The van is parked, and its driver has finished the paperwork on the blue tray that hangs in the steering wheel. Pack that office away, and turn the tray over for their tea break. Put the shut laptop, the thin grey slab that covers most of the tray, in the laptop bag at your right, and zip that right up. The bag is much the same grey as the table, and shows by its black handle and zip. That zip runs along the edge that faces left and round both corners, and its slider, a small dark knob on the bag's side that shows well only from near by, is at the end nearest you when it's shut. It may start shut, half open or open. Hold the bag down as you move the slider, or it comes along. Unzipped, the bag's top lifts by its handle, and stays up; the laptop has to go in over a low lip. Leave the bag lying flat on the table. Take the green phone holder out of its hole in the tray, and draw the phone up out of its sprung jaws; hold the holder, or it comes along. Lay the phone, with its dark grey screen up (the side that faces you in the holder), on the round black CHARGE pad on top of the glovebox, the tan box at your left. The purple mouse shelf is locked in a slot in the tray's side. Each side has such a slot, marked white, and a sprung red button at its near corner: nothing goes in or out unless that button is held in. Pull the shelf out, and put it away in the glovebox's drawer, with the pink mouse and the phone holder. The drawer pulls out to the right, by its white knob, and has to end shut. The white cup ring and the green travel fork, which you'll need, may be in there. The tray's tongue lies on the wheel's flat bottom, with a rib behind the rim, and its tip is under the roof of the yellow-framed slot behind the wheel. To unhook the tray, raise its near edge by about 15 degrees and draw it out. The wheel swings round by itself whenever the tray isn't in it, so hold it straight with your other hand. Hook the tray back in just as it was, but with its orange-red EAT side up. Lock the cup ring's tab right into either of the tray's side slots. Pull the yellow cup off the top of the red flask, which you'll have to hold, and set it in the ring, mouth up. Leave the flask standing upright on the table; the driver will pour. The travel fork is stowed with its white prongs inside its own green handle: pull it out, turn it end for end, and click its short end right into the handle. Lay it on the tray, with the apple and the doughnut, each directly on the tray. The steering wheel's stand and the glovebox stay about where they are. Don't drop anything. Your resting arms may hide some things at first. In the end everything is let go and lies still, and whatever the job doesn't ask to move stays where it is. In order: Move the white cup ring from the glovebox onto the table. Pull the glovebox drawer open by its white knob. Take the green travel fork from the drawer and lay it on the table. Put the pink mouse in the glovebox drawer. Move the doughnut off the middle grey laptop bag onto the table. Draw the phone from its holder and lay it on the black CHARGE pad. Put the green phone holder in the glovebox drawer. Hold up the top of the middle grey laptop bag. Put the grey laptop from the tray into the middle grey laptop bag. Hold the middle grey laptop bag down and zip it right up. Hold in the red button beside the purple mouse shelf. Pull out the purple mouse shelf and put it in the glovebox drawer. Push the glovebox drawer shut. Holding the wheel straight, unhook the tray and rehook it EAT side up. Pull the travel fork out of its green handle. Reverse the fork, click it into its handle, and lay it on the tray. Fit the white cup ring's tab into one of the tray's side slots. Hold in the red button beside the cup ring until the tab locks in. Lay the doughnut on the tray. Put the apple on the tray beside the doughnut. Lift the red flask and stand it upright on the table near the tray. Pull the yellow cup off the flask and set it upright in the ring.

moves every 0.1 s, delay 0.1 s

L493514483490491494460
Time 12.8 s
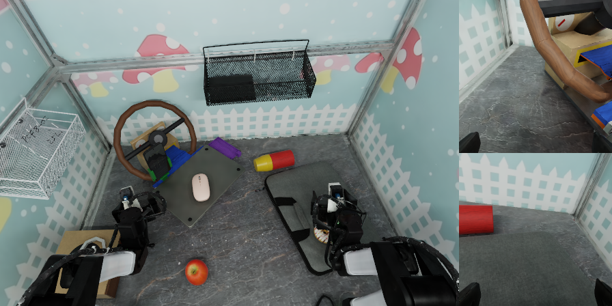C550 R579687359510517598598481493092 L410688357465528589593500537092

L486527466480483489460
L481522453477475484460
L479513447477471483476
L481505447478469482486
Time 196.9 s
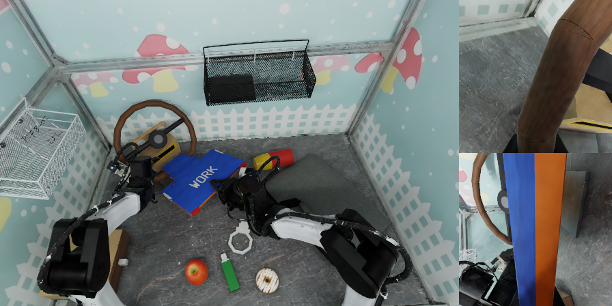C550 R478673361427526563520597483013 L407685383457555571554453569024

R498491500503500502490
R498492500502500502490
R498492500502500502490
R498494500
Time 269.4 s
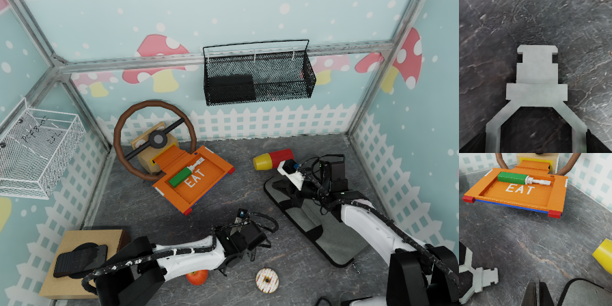C550 R529671357419541543546498589000 L499709325508589546597504475079

R464504497502515502500 L452445489502521497490
R450506489502517503500 L433463480499524501490
R445502488504519504500 L428475474497527503490
R443501488504520505500 L432477472496529502490
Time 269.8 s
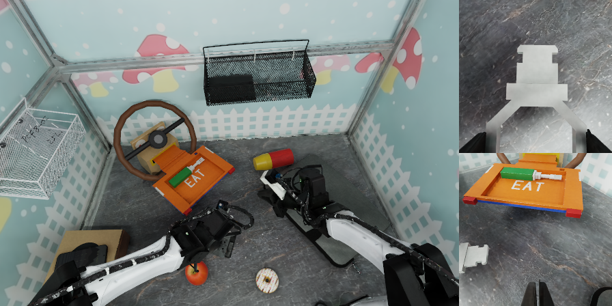C550 R514677351422543545550500586000 L481693324518588545592501461079

R444503489504521505500 L436476469497531500490
R445510489502522505500 L440474471499532499490
R445516488501522504500 L443474471500533498490
R445516485500520503500 L444478484502529498490
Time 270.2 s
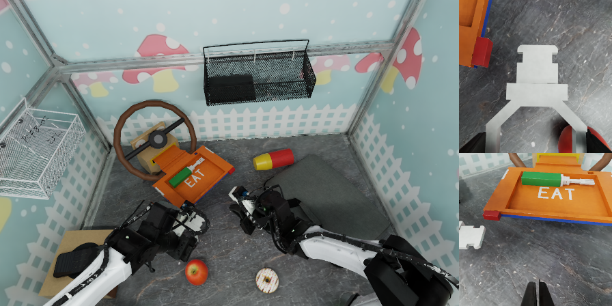C550 R491683341426543551557499582000 L456685321525588540584501445079

R442511486501518503500 L445480496504525498490
R446500496503514505500 L451483517506518498490
R452496504504510506500 L456486532508514499490
R466496515503508505500 L463494540507510499490
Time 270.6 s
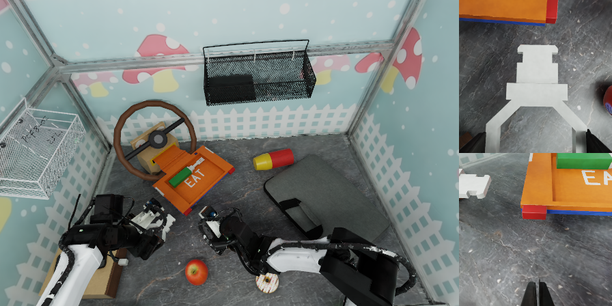C550 R471693332431547555562499579000 L432683323528589536578500438079

R474496522503507505500 L465498544506507498490
R483493517503505504500 L471497543507505498490
R491490512503505504500 L475496541508504498490
R497489509503505504500 L482495535508504498490
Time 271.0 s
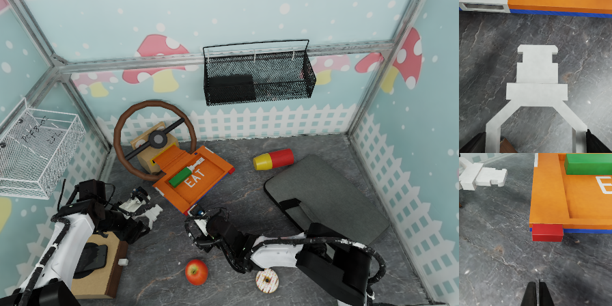C550 R464695335432546556563499578000 L419688335530590533577498436079

R497488509503505504500 L485495532507503498490
R497488509503504504500 L487496529506502498490
R497489508502504504500 L488496527505502498490
R498491507502504503500 L494492520505502497490
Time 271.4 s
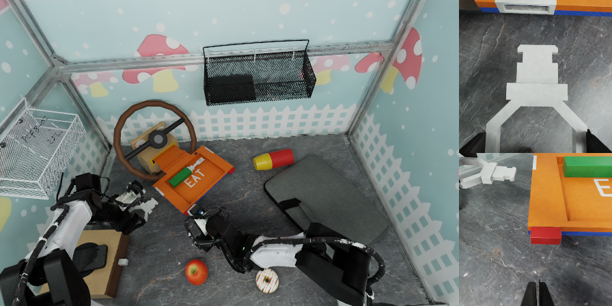C550 R464694336432545558564499577000 L413691343530589533576499435079

R499494505501503502500 L499489514505502497490
R500498503 L503486509506502497490
L504486508505502498490
L504486508505501498490
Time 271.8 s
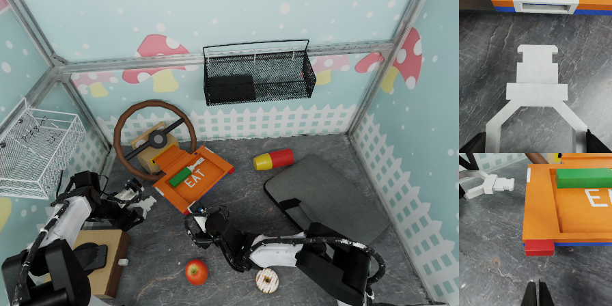C550 R463692338433542560566499575000 L411692345530589533576499435079

L504486508505501498490
L504488507504501498490
L503491504503501498490
L503494502
